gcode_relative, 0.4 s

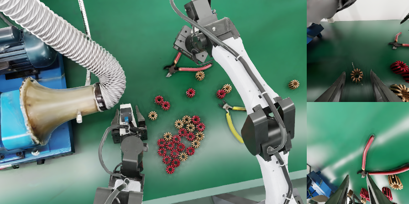R 552 -162 70, 29 23 -93, -67 -64 -37, 37. L 434 54 24, 90 -20 -39, -22 -98 -1, 53. Camera 234 43 1012, 20 -7 -98, -34 -94 0

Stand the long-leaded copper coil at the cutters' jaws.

T1 G91 G1 X-0.2 Y0.5 Z1.0 A0.2 B0.1 C0.0 S37.4
T2 G91 G1 X0.8 Y0.2 Z0.6 A0.1 B-0.3 C0.1 S47.5
